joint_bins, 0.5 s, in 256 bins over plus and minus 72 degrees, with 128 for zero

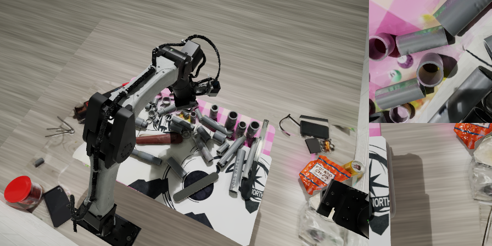R joints -13 76 98 -84 -7 -12, 273 -275 320, 49 0 -87, 1 -100 0, 94. L joints -5 123 110 -68 8 50, 452 169 114, 15 -15 -98, -82 -57 -4, 47. Camera 57 -16 813, 41 21 -89, 45 -89 0

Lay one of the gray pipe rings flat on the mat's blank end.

128 128 128 128 128 128 255 128 129 129 128 128 128 124
